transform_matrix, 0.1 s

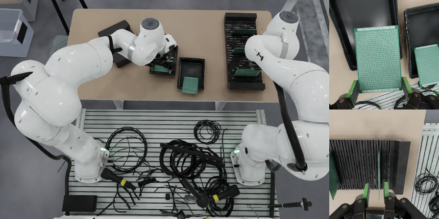R 398 -401 135, 3 1 -100, -100 -2 -3, 26. L 386 49 90, -1 -12 -99, -21 -97 12, 80. Camera -215 18 1148, 35 1 -94, 2 -100 -1
right matrix: 0.020 -0.999 0.034 0.398 -1.000 -0.020 0.010 -0.401 -0.009 -0.035 -0.999 0.135; gripper: 0.026
left matrix: 0.977 -0.213 -0.014 0.386 -0.213 -0.970 -0.116 0.049 0.011 0.116 -0.993 0.090; gripper: 0.080

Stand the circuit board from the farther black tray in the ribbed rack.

right matrix: 0.118 -0.988 0.102 0.400 -0.992 -0.112 0.057 -0.383 -0.044 -0.108 -0.993 0.165; gripper: 0.031
left matrix: 0.969 -0.245 -0.033 0.389 -0.246 -0.943 -0.224 0.038 0.024 0.225 -0.974 0.110; gripper: 0.069
